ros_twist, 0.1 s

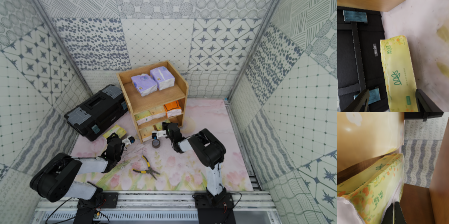R 439 -36 75, 85 41 -33, 31 13 94, 0. L 331 274 67, 85 31 -42, -38 -19 -91, 66. Camera -107 -65 881, 63 0 -78, 0 -100 0

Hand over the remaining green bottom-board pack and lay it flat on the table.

right_twist: {linear: {x: -0.057, y: -0.034, z: -0.001}, angular: {x: 0.02, y: -0.02, z: -0.01}}
right_gripper: {position: 0.000}
left_twist: {linear: {x: -0.015, y: 0.004, z: 0.109}, angular: {x: 0.03, y: -0.03, z: 0.03}}
left_gripper: {position: 0.091}
